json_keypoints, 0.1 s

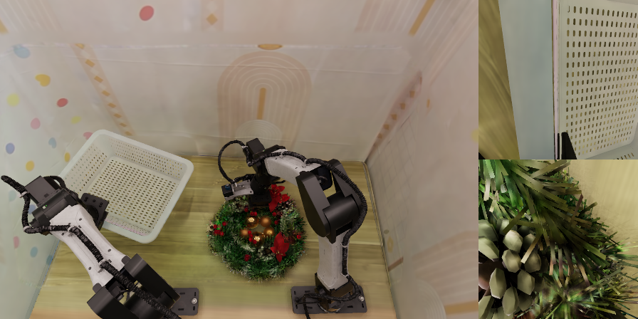R 298 -24 26, -9 27 -96, 98 20 -3, 59. L 192 388 170, 40 8 -92, 86 -37 34, 2. Camera -122 9 909, 55 0 -83, -1 -100 -1
{"right": {"points": [308.4, -56.5, 141.2, 259.1, -31.4, 27.7, 336.3, -15.8, 24.9]}, "left": {"points": [145.0, 378.6, 279.5, 202.2, 383.9, 173.5, 182.8, 392.2, 165.9]}}

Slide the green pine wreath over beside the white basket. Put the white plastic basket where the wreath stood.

{"right": {"points": [309.6, -56.1, 142.6, 269.7, -30.5, 28.1, 329.8, -17.8, 26.5]}, "left": {"points": [131.4, 373.7, 335.1, 201.6, 381.2, 237.6, 185.5, 389.1, 228.7]}}
